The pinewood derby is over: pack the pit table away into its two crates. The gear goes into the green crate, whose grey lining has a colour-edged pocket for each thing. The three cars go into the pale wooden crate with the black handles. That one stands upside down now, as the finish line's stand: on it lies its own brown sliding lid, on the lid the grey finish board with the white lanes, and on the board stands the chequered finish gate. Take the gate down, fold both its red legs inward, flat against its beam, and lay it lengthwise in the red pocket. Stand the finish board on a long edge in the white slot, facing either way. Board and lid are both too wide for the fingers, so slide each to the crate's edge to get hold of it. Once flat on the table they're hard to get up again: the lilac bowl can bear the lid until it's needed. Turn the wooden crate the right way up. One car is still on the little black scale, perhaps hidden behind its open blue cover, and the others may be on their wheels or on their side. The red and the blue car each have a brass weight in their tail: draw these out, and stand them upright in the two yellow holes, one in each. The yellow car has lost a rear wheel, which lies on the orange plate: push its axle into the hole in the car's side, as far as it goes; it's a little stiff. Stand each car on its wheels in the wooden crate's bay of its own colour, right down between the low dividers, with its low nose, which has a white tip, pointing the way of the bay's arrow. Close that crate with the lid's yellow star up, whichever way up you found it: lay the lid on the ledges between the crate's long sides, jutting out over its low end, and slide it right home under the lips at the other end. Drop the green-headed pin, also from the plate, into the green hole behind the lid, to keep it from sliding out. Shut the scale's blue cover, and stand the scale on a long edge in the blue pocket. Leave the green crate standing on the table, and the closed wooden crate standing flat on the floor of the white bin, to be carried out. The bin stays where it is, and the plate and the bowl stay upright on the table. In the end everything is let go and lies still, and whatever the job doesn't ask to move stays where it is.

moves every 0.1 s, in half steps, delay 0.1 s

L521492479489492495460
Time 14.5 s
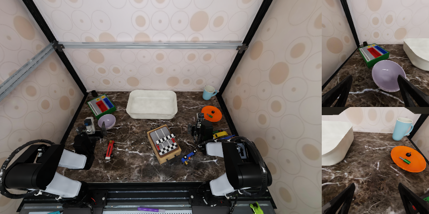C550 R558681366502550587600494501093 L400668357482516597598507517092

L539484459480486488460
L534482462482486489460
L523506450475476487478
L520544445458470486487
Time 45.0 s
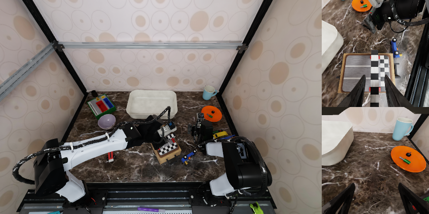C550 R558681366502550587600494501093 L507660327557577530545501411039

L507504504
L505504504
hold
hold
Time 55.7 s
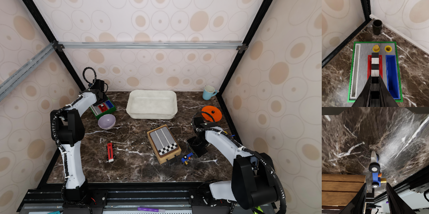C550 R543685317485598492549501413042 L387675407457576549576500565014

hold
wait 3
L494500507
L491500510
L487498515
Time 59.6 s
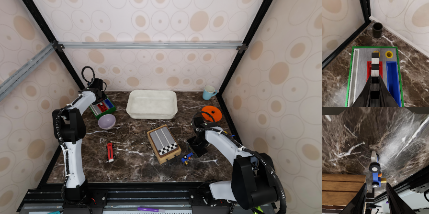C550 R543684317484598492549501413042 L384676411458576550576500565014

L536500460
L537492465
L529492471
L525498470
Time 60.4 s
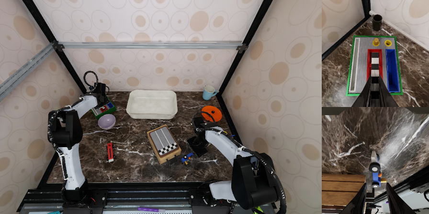C550 R543684317484598492549501413042 L390676403458575551576498565014

L520514474493498502490
L522516473493500502490
L519514476493500502490
L516514480493500502490
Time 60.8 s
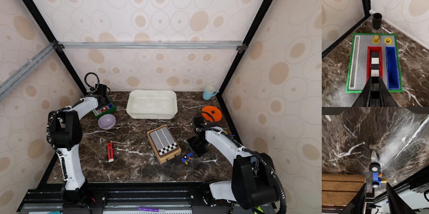C550 R543684317484598492549501413042 L392677401458575552576497565014

L513510483491498502490
L511510484491498502490
L511510484491498504490
L511510484491500504490
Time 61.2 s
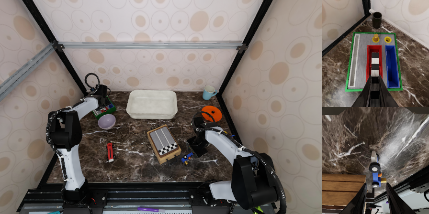C550 R543684317484598492549501413042 L392677401458574552576497565014

L509510484491500502490
L506510487493500502490
L503508490
L500506494
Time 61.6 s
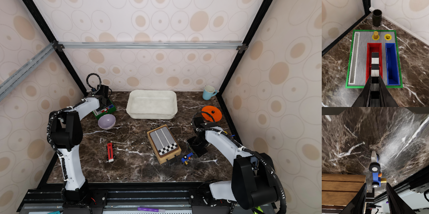C550 R543684317484598492549501413042 L394678399457575550576500565014

L497504495
L497504497
L497502497
L497504497
L497504497
hold
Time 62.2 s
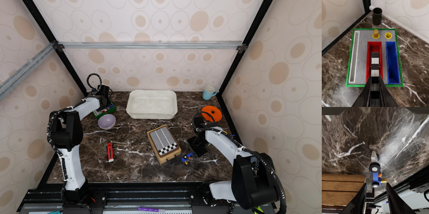C550 R543684317484598492549501413042 L394678399457576549576500565014

hold
L498496501
L498496501
L498496501
L498496501
L498496501
L498498501
L499496502
L499496502
hold
L498474501
L498452501501500498490
L491436502
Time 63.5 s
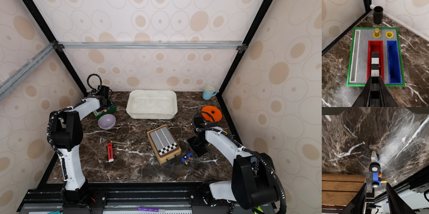C550 R543684317484598492549501413042 L394679398457576548576501565014

L484422504
L471442498
L457472492
L452500501
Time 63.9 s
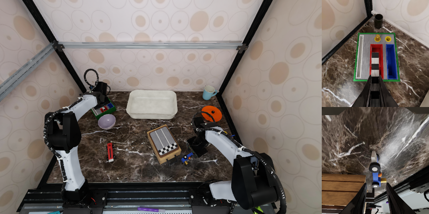C550 R543684317484598492549501413042 L392670397457576549576501566014

L457524511
L475530530501506496490
L484534541502508494490
L493538538502508494490
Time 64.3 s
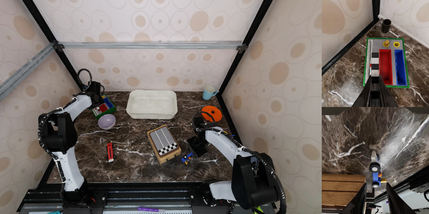C550 R543684317484598492549501413042 L384670396455576547574502567014

L494538542502506494490
L494532542504506495490
L494530542504506495490
L496530536504506495490
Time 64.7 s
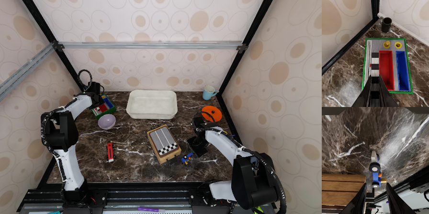C550 R543684317484598492549501413042 L383673398455576547575503567014

L496532534502504494490
L496536534502504494490
L496538536502504494490
L495540532500506494490
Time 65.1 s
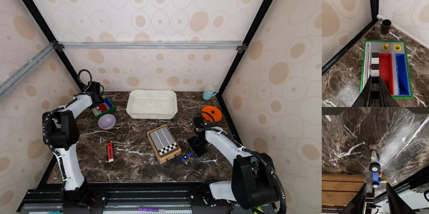C550 R543684317484598492549501413042 L382674401455575548574502567014

L498538529500506494490
L501536525500506494490
L502532523500506494490
L504532522500506494490
